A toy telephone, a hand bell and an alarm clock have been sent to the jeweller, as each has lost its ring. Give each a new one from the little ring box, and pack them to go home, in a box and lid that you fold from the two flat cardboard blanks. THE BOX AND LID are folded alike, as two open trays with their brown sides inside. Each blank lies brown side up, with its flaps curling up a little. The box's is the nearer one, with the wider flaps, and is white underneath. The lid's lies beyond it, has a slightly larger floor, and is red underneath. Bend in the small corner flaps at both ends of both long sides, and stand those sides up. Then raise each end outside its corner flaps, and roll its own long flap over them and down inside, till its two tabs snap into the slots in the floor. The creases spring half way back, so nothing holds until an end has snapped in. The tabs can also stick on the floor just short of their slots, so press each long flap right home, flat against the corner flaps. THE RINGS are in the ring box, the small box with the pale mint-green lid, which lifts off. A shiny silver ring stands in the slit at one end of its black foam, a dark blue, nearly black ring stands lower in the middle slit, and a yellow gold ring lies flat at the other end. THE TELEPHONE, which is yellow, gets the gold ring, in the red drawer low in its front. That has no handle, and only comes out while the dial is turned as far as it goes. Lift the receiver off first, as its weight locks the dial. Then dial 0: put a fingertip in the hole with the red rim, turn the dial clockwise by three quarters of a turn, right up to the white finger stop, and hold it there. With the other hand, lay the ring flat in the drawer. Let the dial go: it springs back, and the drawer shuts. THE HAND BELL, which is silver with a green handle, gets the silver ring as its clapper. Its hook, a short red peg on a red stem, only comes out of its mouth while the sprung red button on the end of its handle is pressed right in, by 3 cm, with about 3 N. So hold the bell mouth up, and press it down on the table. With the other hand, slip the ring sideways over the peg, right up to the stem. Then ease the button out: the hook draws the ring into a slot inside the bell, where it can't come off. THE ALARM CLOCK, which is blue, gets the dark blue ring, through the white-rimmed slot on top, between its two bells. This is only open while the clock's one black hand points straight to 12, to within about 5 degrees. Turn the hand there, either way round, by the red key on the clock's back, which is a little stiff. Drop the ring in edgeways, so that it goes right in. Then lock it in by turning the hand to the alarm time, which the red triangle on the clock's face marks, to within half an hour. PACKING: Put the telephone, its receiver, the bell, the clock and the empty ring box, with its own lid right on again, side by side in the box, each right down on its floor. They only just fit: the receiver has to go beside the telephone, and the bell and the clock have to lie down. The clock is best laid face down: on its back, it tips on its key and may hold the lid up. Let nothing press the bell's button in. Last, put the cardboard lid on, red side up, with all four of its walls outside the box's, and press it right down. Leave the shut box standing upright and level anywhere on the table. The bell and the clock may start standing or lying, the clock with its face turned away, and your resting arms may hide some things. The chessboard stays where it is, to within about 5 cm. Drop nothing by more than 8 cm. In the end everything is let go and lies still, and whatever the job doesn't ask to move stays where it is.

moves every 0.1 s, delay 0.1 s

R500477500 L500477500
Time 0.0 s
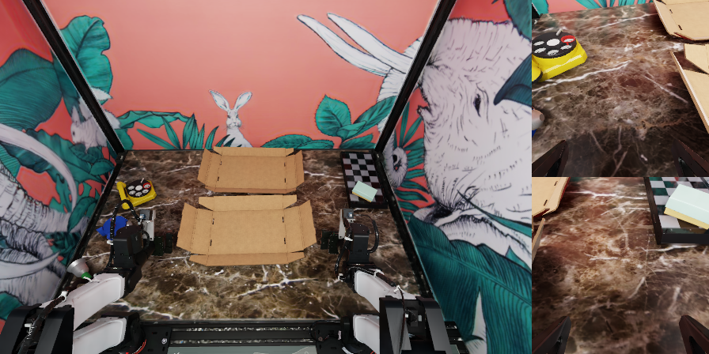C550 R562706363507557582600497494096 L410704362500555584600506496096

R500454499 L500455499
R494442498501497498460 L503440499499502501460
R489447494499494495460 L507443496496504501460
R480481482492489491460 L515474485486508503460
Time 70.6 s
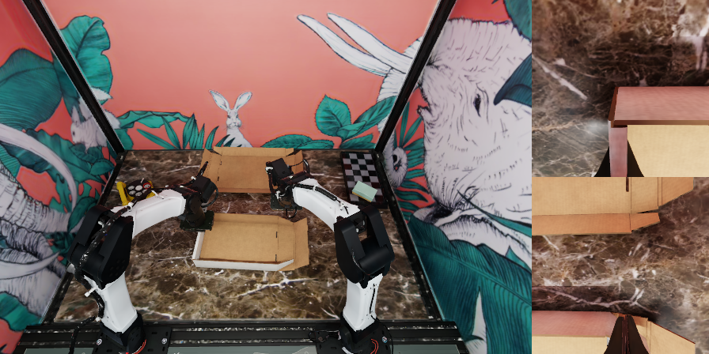C550 R516698384502591541600499496000 L444713368499599516600502494009

R501550492491501500500
R500545477486500501500
R498537461482500501500
R496525449480500501500
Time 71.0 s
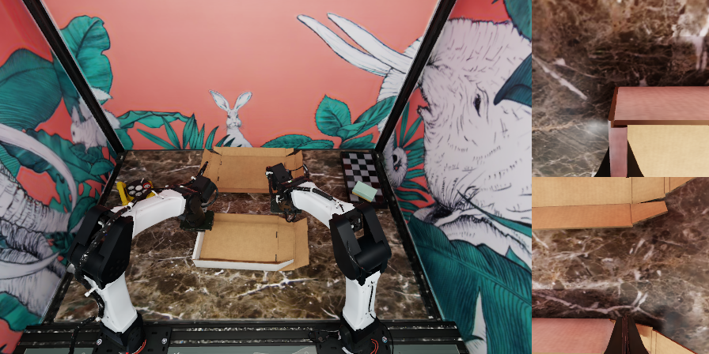C550 R516705383502592538600500494000 L444713368499599516600502494009

R496517442479500501500
R489510439482499501500
R484507436484499501500
R490497444486499500500
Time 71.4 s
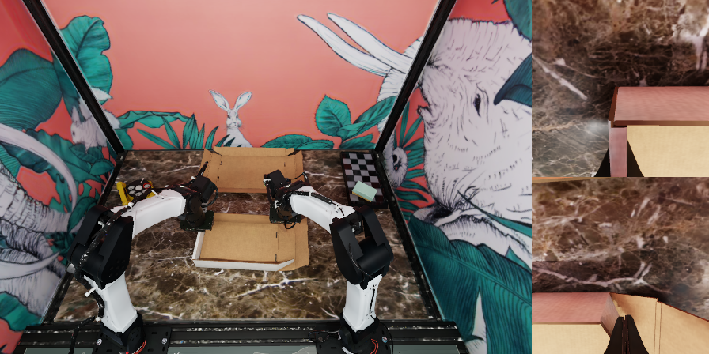C550 R515706372502596529600500494000 L444713368499599516600502494009

R498486454488500500500
R507480460490501500500
R509477460492501500500
R505486452491500499500
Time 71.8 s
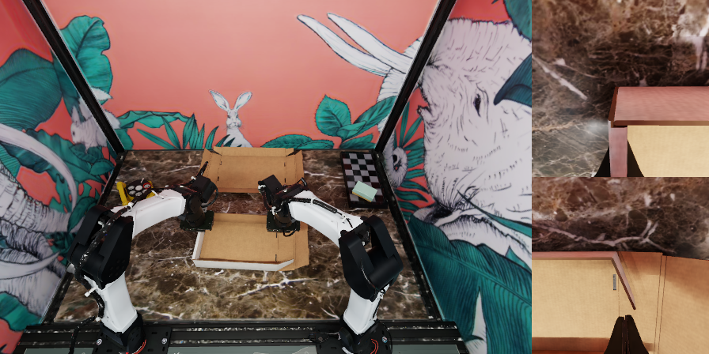C550 R513700361500597524600501494000 L444713368499599516600502494009

R503497444490500499500
R504509445488500498500
R506514443487500497500
R506513444488501497500
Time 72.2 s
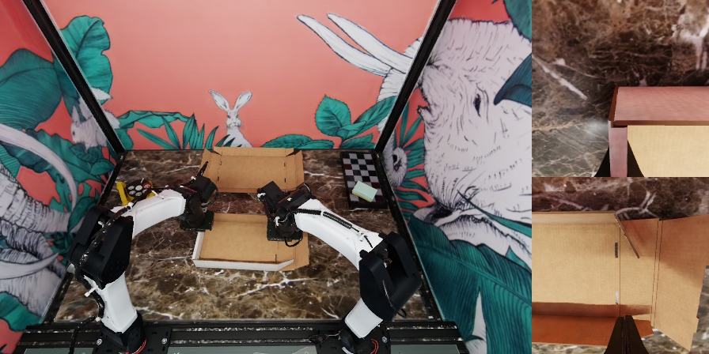C550 R512695350499597522600503495000 L444713368499599516600502494009

R504512447489501498500
R504511446489501498500
R505511445489501498500
R506512449489501497500
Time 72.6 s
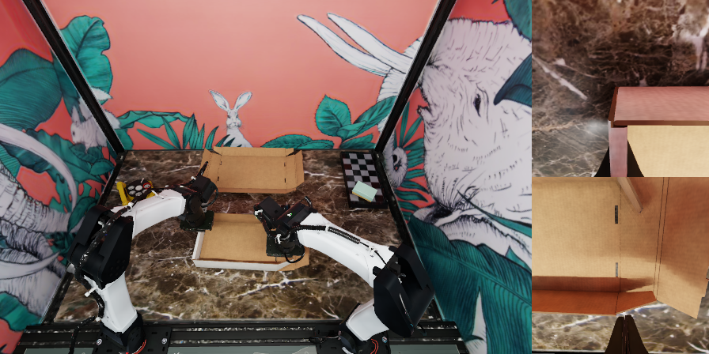C550 R511695337497598519600504496000 L444713368499599516600502494009

R508523460490502497500
R508533472491502496500
R508546481492502496500
R503549489493501497500
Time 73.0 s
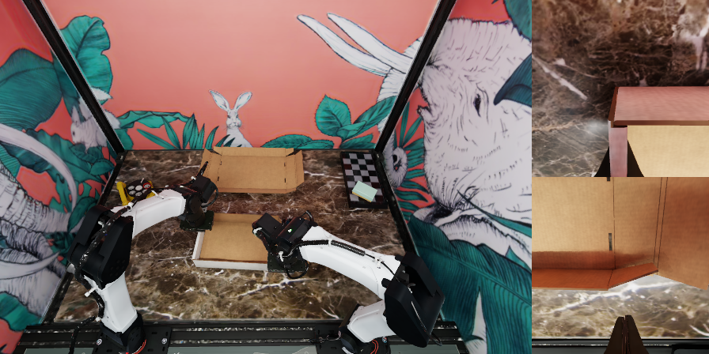C550 R513698328498599515600502495000 L444713368499599516600502494009

R502538508497500498500
R502525524500500498500
R502514521
R503509526501498498500
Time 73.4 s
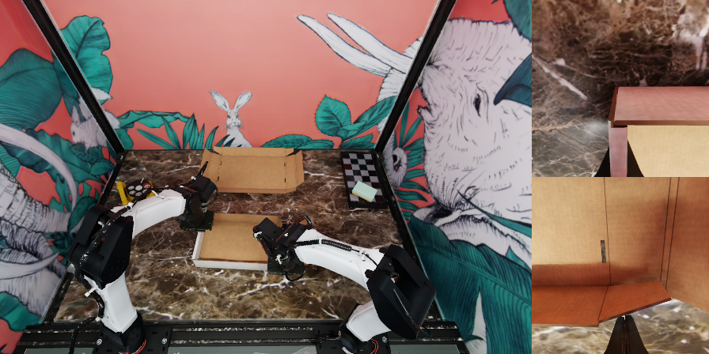C550 R513708331499599514600502492000 L444713368499599516600501494009

R501506532503497497500
R495504540503496497500
R491503544502497497500
R494489532500496497500
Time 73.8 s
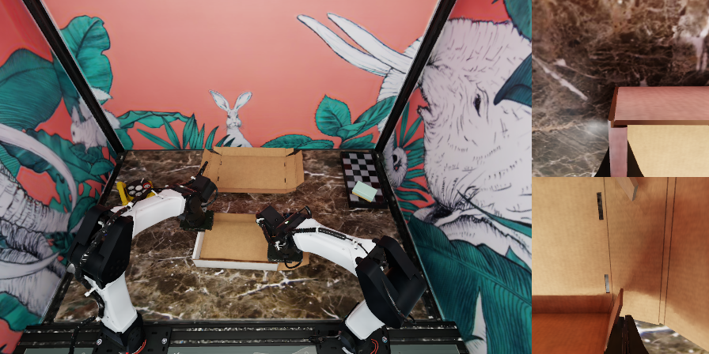C550 R513707342499598518600502491000 L444713368500599516600501494009

R502477521499496497500
R514471508498496498500
R522473501497495498500
R534484494499493504500
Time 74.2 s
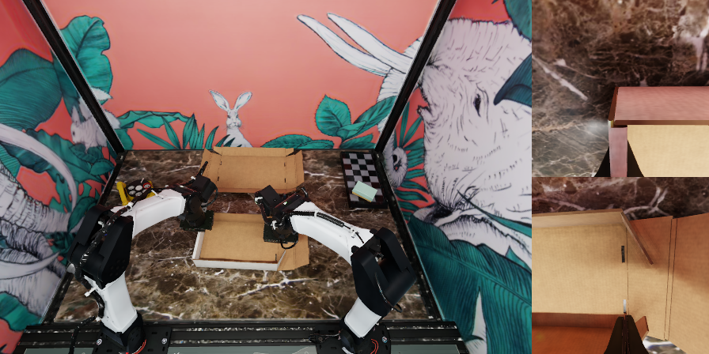C550 R511698353497597524599506492000 L444713368500599516600501494009

R539492492502491510500
R543501489504489515500
R539507490506486518500
R532509494508483521500
